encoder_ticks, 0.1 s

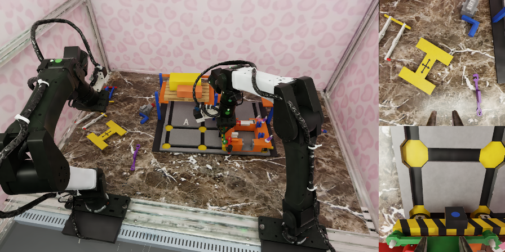R joints 35 117 97 -68 -1 -62, 324 -72 88, -1 3 -100, 99 12 0, 31. L joints 14 60 64 -67 6 12, 240 342 208, 42 0 -91, -1 -100 0, 16. Camera -278 -32 746, 67 10 -74, 15 -99 0
2446,3379,3155,1277,2031,1345,31,2212,2732,2778,1291,2121,2189,16

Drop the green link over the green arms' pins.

2446,3382,3153,1279,2033,1348,0,2212,2732,2778,1291,2121,2189,16
